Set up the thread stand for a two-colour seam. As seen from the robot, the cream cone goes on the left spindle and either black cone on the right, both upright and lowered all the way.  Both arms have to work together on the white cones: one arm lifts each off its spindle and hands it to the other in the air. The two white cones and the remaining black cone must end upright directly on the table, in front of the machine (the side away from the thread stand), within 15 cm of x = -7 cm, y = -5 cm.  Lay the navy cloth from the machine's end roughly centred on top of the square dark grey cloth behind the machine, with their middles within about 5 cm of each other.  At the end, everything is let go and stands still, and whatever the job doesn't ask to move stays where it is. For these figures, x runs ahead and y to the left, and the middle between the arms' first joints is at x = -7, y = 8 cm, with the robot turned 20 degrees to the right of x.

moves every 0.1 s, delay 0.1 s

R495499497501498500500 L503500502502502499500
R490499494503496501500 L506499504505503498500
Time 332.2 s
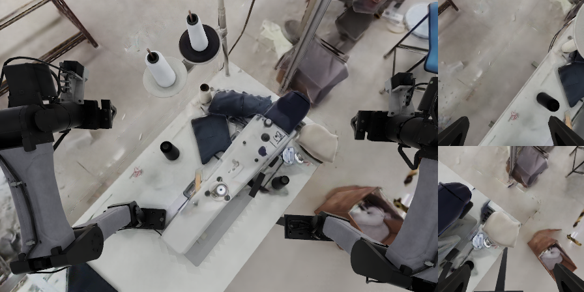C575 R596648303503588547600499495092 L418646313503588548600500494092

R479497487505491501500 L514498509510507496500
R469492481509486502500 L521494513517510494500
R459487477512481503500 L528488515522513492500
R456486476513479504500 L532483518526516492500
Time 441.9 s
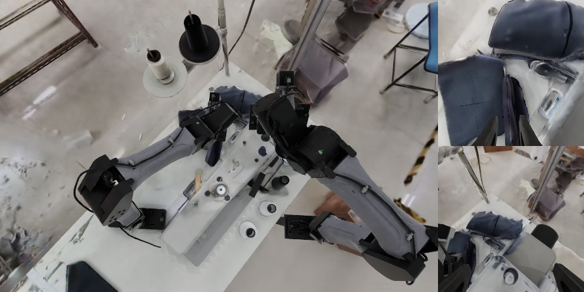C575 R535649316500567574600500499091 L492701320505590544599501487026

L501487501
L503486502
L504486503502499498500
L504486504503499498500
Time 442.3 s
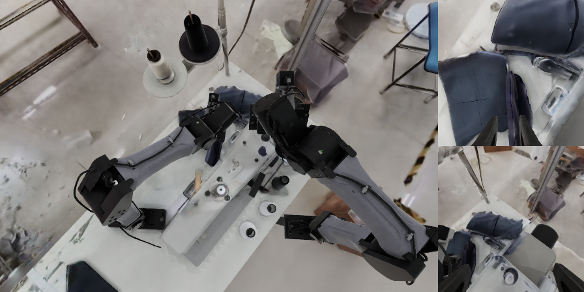C575 R535649316500567574600500499091 L491701319504590543599503487026

L504487503503499498500
L502492502
L501496501
hold
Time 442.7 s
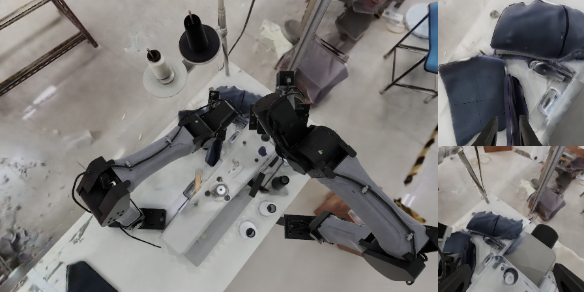C575 R535649316500567574600500499091 L492698320505589545599501487026

hold
hold
L500506499501500500513
L500513496501500500513
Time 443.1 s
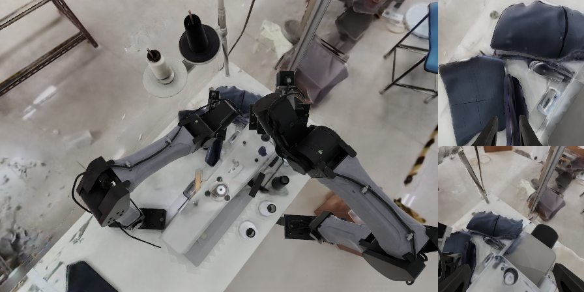C575 R535649316500567574600500499091 L492698320505589545599501487029

L501527494500500500523
L502539491501501500516
L504543494501501499508
L506542499
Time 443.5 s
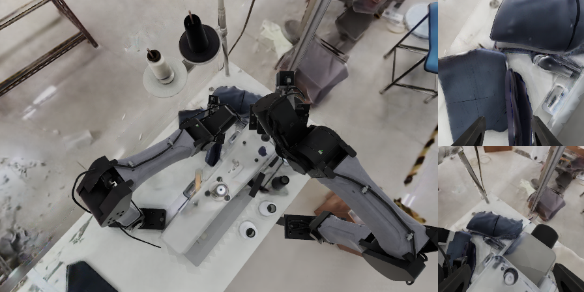C575 R535649316500567574600500499091 L491705317504590543599502486054

L507536504502500498500
L506536503
L504530501
L503524500
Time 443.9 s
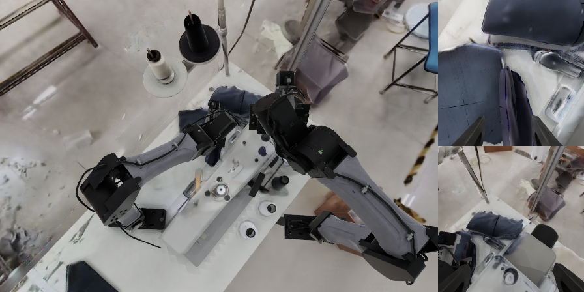C575 R535649316500567574600500499091 L492711318506589545599500486054

L502519500500500500460
L501519499500500501460
L500519498499500501473
L499520497499500502493
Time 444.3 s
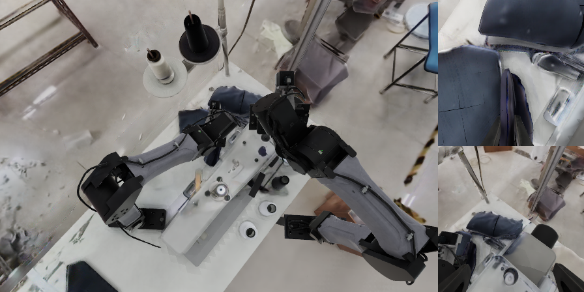C575 R535649316500567574600500499091 L493711319507589546599499485014

L499518497
L498515496
L495514496498500503500
L493514496497499503490
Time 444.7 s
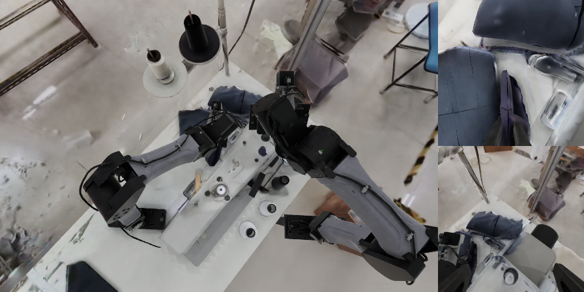C575 R535649316500567574600500499091 L495712319509588548599498485012

L492515495497499504490
L492507495497499504504
L492499495497500504500
L492486495497500504500
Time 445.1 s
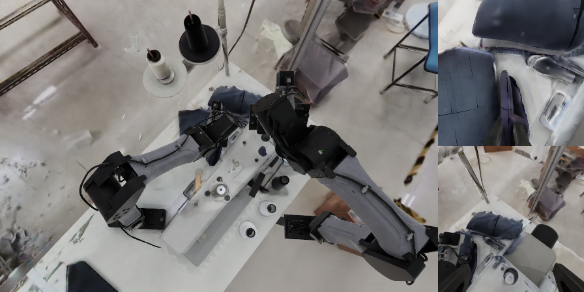C575 R535649316500567574600500499091 L495712319509587548599497485012

L492472495497500504490
L493467496497500504490
L494464497498500502504
L496468498
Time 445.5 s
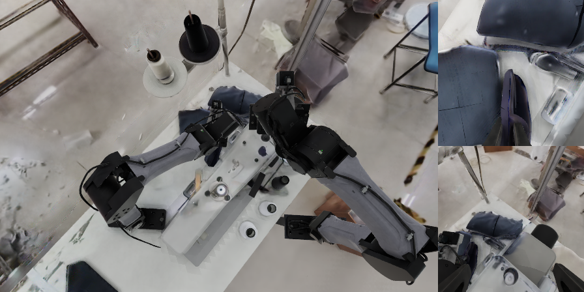C575 R535649316500567574600500499091 L494709318506589545599501486012

L496474498
L496479498
L497480499
L498480500
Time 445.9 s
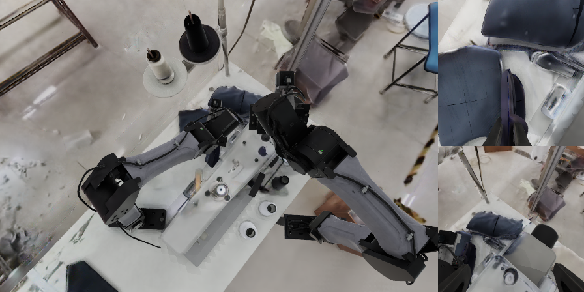C575 R535649316500567574600500499091 L493707318505590544599502486012

L499479501
L500481502
L501488502
L500497500
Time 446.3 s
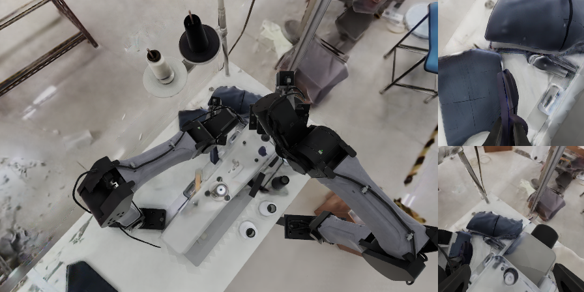C575 R535649316500567574600500499091 L493701318507589546599500486012

L499502498
L500502499
L501502500
hold
